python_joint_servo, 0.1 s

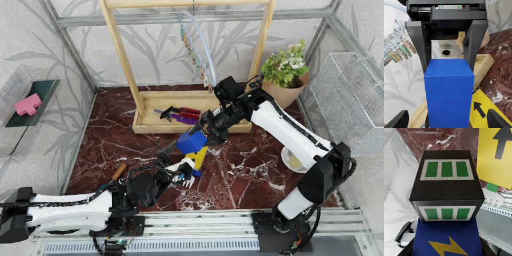R joints 35 91 90 -64 -45 67, 226 -6 261, -16 74 -65, -44 -64 -63, 54. L joints -76 49 22 24 -42 37, 177 44 250, 82 -57 -5, -47 -62 -63, 80. Camera -145 2 867, 56 1 -83, -2 -100 -3
right.servo_j([0.604, 1.595, 1.563, -1.120, -0.779, 1.171])
right.gripper.move(0.054)
left.servo_j([-1.329, 0.858, 0.381, 0.427, -0.731, 0.650])
left.gripper.move(0.080)

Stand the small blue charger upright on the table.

right.servo_j([0.647, 1.564, 1.578, -1.144, -0.670, 1.100])
right.gripper.move(0.013)
left.servo_j([-1.490, 0.729, 0.442, 0.072, -0.951, 0.482])
